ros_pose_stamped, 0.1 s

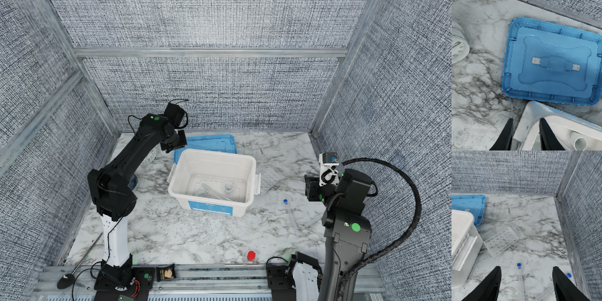R 232 -347 306, 86 -4 -51, -2 -100 4, 54. L 461 148 205, 44 1 -90, 23 -97 11, 30. Camera -131 -53 877, 64 -1 -77, -1 -100 0
right_pose: {position: {x: 0.2320, y: -0.3471, z: 0.3059}, orientation: {x: 0.868, y: 0.002, z: 0.496, w: 0.024}}
right_gripper: {position: 0.0543}
left_pose: {position: {x: 0.4611, y: 0.1483, z: 0.2048}, orientation: {x: 0.966, y: 0.124, z: 0.225, w: 0.026}}
left_gripper: {position: 0.0297}

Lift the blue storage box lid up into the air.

right_pose: {position: {x: 0.2320, y: -0.3471, z: 0.3060}, orientation: {x: 0.868, y: 0.001, z: 0.497, w: 0.024}}
right_gripper: {position: 0.0544}
left_pose: {position: {x: 0.4913, y: 0.1683, z: 0.2044}, orientation: {x: 0.957, y: 0.091, z: 0.274, w: 0.015}}
left_gripper: {position: 0.0304}
